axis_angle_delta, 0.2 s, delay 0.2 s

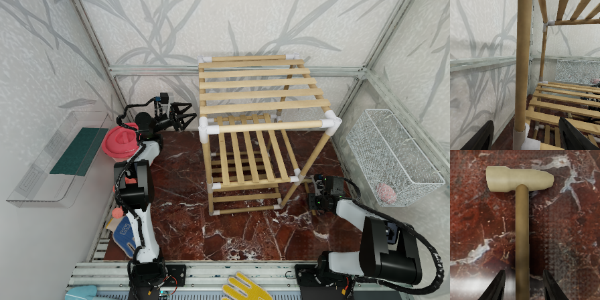R 291 -338 24, 49 1 -87, 0 -100 -1, 40. L 529 194 345, 36 -92 18, -93 -35 7, 67. Camera -120 64 893, 63 -1 -78, 0 -100 1

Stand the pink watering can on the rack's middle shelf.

right position: 0.9 -0.1 4.9; rotation: -0.15 -0.99 0.03 2.8; gripper: 3.9
left position: -1.4 2.6 -1.8; rotation: -0.46 0.35 0.82 25.2; gripper: 6.1
